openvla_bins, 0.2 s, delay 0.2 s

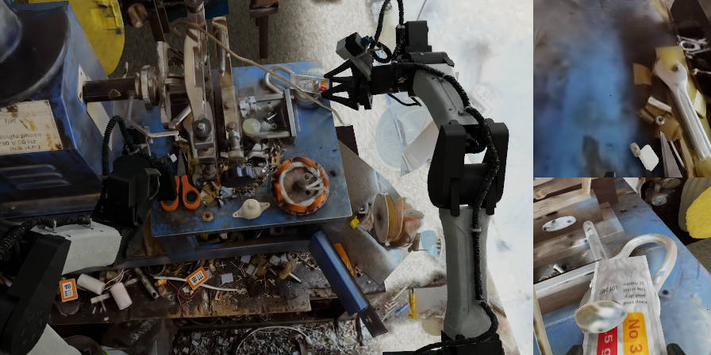R 129 -192 1021, -92 3 38, 19 -82 54, 47. L -210 -30 958, 10 -54 84, 99 -5 -15, 14. Camera 904, 1 -39 -92

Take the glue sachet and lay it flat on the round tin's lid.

128 129 129 128 128 128 115 128 127 128 128 128 128 39
